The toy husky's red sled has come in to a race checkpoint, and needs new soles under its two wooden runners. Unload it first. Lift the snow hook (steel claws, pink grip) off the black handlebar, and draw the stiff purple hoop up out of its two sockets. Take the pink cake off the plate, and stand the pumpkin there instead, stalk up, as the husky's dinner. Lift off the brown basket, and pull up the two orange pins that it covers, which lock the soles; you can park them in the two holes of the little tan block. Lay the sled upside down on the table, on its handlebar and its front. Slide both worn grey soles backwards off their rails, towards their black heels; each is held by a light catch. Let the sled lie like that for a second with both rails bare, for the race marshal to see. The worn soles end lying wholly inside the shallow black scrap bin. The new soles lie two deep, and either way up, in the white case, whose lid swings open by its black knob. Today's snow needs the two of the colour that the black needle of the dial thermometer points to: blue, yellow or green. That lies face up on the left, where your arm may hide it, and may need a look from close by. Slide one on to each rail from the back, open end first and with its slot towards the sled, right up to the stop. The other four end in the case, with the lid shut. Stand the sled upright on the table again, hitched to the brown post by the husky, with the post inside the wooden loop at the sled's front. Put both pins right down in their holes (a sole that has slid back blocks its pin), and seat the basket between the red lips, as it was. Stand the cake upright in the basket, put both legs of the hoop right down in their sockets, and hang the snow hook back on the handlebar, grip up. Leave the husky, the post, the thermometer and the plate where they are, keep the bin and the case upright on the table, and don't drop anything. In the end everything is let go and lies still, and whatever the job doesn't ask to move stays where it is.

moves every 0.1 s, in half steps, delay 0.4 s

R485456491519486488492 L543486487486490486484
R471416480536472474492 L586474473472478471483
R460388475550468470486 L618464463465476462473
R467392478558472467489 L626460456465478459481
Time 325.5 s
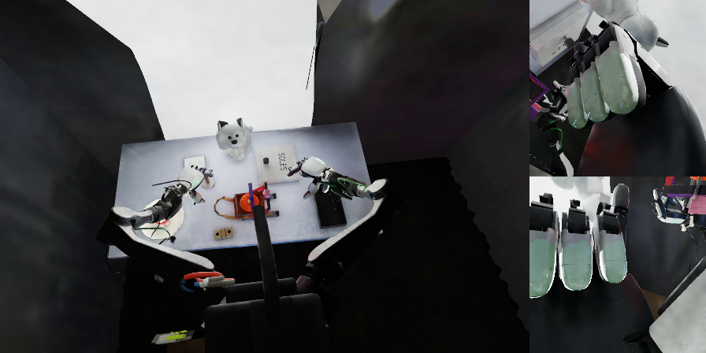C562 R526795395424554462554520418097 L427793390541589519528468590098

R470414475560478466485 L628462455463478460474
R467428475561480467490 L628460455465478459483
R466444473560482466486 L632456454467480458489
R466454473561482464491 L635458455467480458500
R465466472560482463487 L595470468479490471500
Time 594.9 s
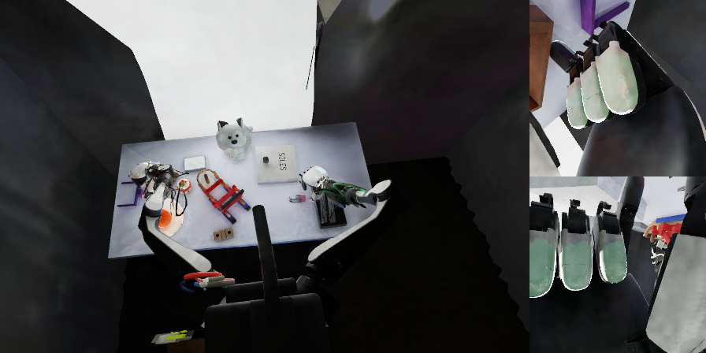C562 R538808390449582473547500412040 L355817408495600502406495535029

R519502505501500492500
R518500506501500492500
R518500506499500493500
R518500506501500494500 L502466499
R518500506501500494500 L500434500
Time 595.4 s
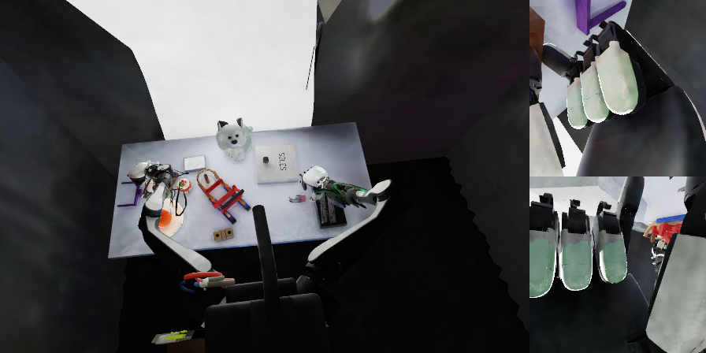C562 R539808391450582473547500412040 L354816408495600502406494534002

R519500505499502493500 L501412502503502498500
R519500505501502492500 L496406498504502499500
R519500505502500493500 L509408495511514494500
R518500506 L528416496517526486500
R518500506499500493500 L538420493518532484500
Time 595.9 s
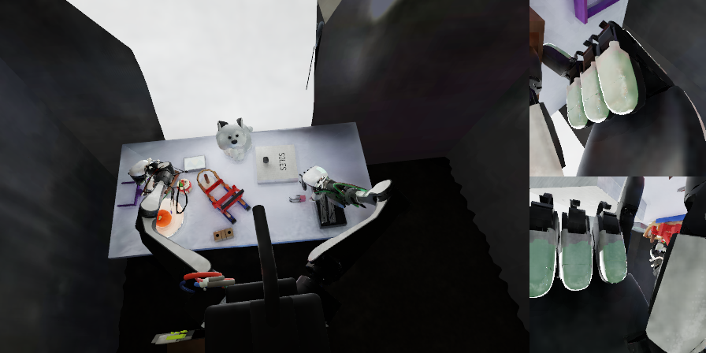C562 R538808390449582473548500412040 L357811409496600501407496536002

R519502505499500493500 L535420490518532484500
R519500505499500493500 L548414490522540485500
R518500506501502494500 L564408490526548487500
R519500508502502493500 L577412488525552493500
R519502505499500493500 L583420488526554497500
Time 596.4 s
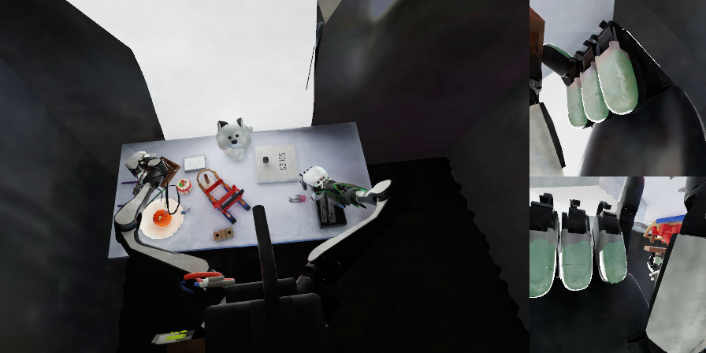C562 R539808391450582473548500412040 L363792409505599510414499552002

R519500505499500493500 L588434489522556503500
R519500508501500492500 L591444489519556505500
R519500508502500493500 L592458491516556508500
R518500506501502494500 L595470494513556510500
R519500505499502493500 L595488494510556515500
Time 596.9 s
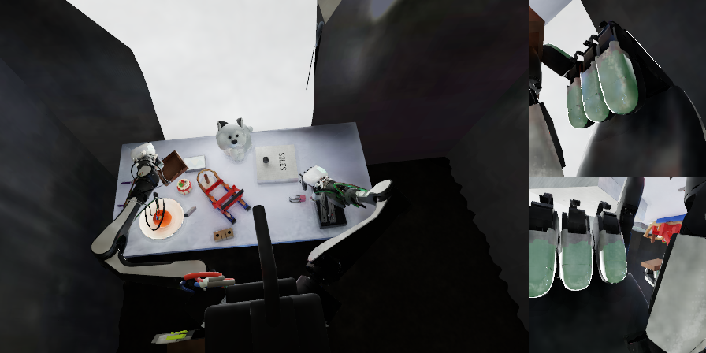C562 R538808390449582473547500412040 L381773408517596524443490582002

R519500505499500493500 L597498494506558518500
R521500507501500492500 L597516494501558520500
R518502506501500492500 L599526496499558518500
R518502506501500494500 L601542499496558518500
R518500506 L600552497495558519500
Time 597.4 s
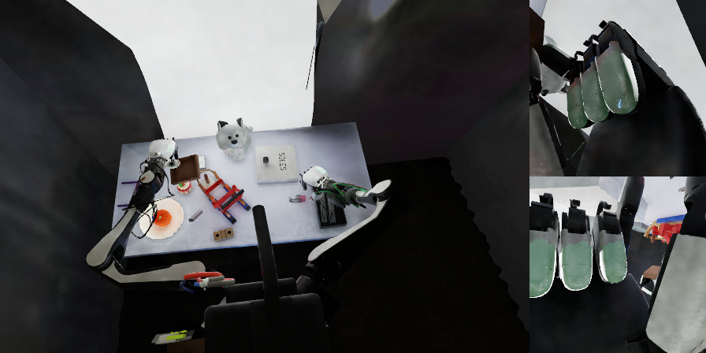C562 R538808391449582473547500412040 L400765407520594526483477596002

R519500505501500492500 L594566500494556518500
R521500507501500492500 L594576500491556517500
R518500506499502493500 L591590499487554516500
R519502505501502494500 L588598499485552517500
R519502505501500494500 L564592500490534510500
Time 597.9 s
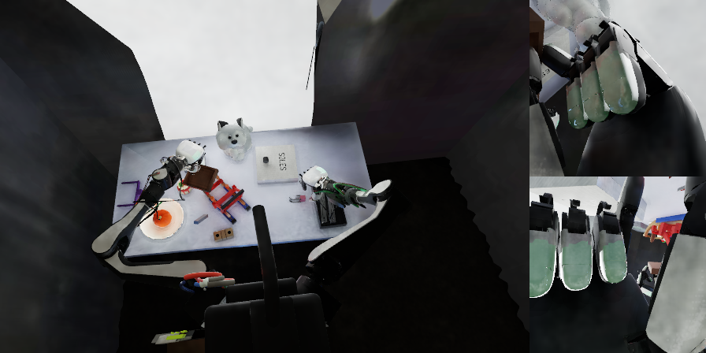C562 R538808390449582473547500412040 L421772406513598517533480592002

R519500508501500492500 L541582501495518504500
R521500507501500492500 L520550497494506499500
R519500505499500493500 L504522499
R518500506501500494500 L500502503
R518500506501500494500
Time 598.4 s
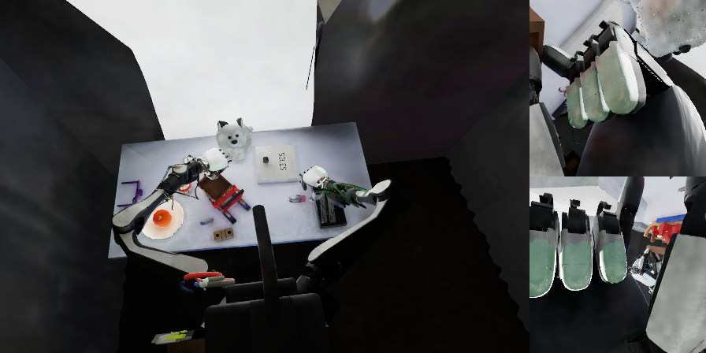C562 R538808391449582473547500412040 L440794406503600506570493572002

R518500506499502493500
R519500508501502492500
R521500507501500492500
R518500506501500494500
R518500506501500494500
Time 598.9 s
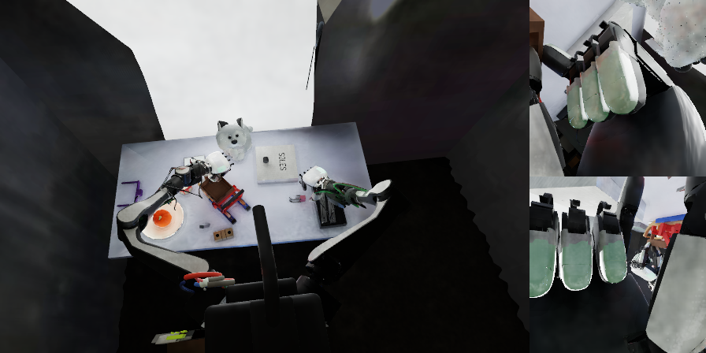C562 R538808390449582473548500412040 L441798405503600504570495571002

R519500505501500494500
R519500505501500492500
R521500507501502492500
R519500508499502493500
R519500508501500494500
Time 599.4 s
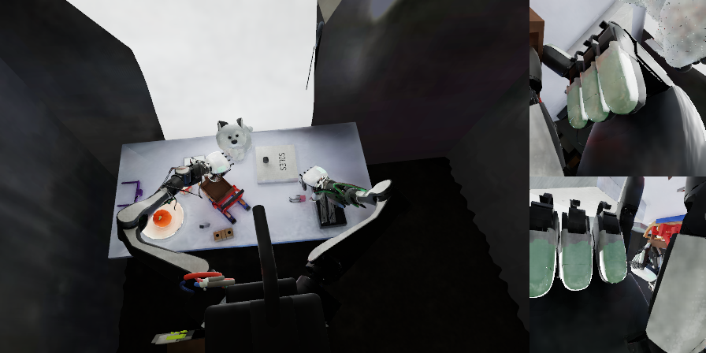C562 R538808390449582473548500412040 L440798405503600504570495571002

R519500505502500493500
R519502505501500492500
R519502505499502493500
R518500506499502493500
R518500506499500493500
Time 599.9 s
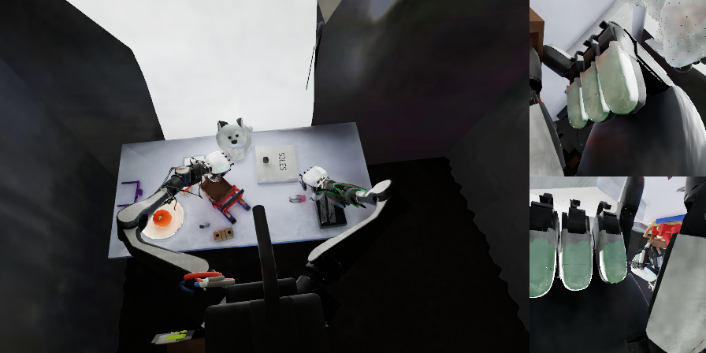C562 R538808390449582473548500412040 L441798405503600504570495571002

R521500507499500493500
R521500507502500493500
R519500508502500493500
R518500506501500494500
R519500505499502493500
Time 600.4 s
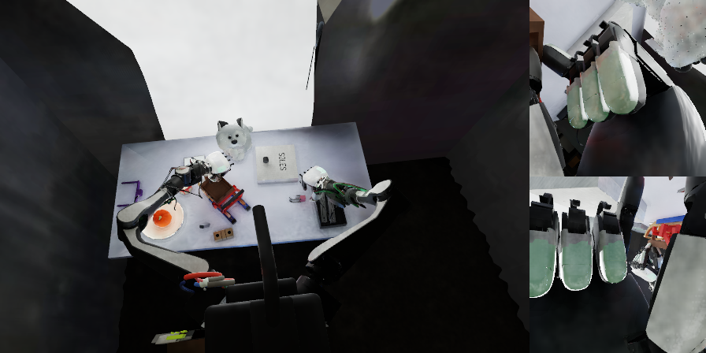C562 R538808390450582473547500412040 L441798405503600504570495571002

R519500505501502492500
R519500505501500492500
R519500505501500494500
R519500505501500494500
R521502507499500493500
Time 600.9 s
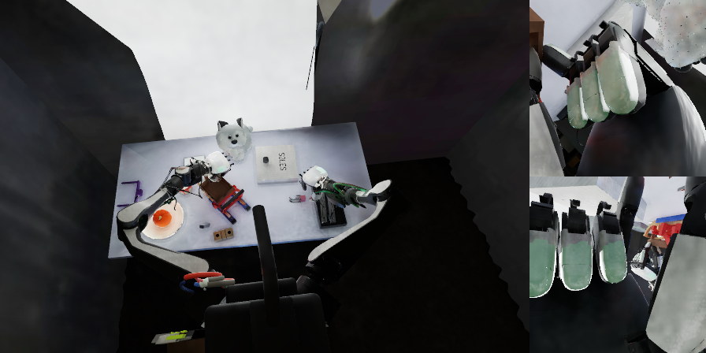C562 R538808391449582473547500412040 L441798405503600504570495571002

R518502506499500493500
R519500508501500492500
R521500507501502492500
R519500505501502492500
R518500506501500494500
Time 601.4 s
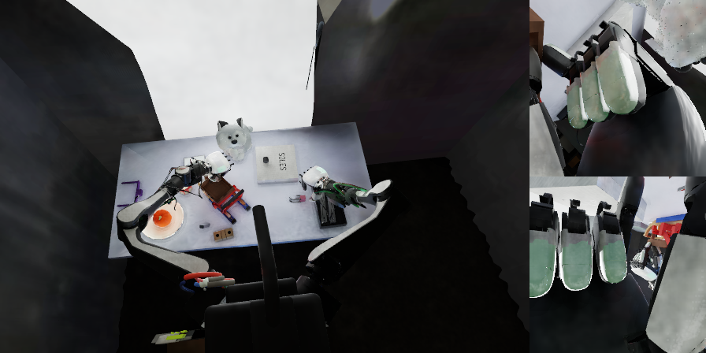C562 R538808390449582473548500412040 L441798405503600504570495571002

R518500506
R519500508499500493500
R518500506499502493500
R521500507502502493500
R519500505502500493500
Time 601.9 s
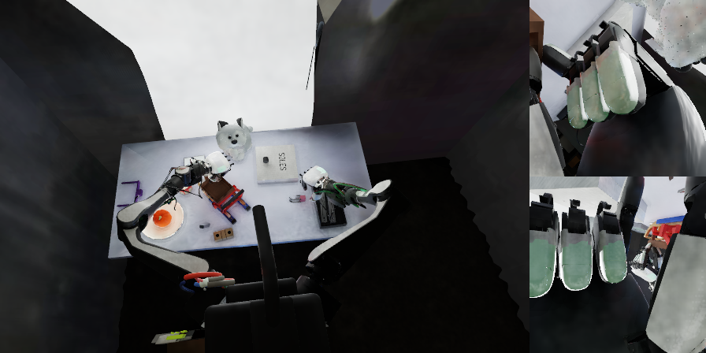C562 R539808390450582473547500412040 L441798405503600504570495571002

R518500506499500493500
R519502505499500493500
R519500508501500492500
R518500506502500493500
R518500506501502494500
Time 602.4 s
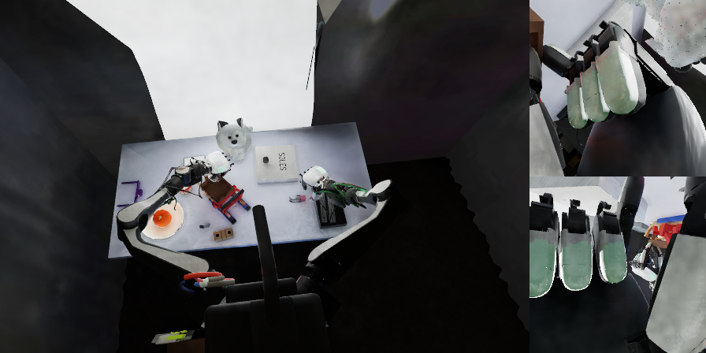C562 R538808391449582473547500412040 L441798405503600504570495571002

R519500505499502493500
R521500507499500493500
R521500507501500494500
R521502507502500493500
R518502506501500492500
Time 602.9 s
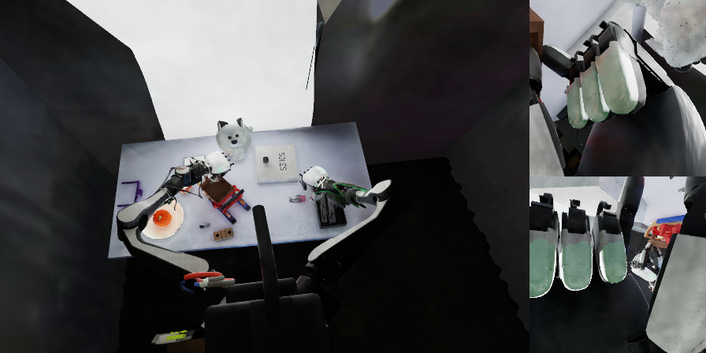C562 R538808391450582473547500412040 L441798405503600504570495571002

R518500506499500493500
R518500506499500493500
R521500507501502492500
R521500507502502493500
R518500506501502494500
